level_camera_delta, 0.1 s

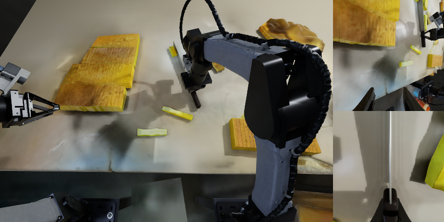R 97 539 365, -4 100 8, 97 2 26, 16. L -318 381 196, 56 74 38, 79 -61 1, 42. Camera 557, -1 89 45, 100 1 0

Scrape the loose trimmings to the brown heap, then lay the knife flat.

R499494512506501501484 L500500500500500500501
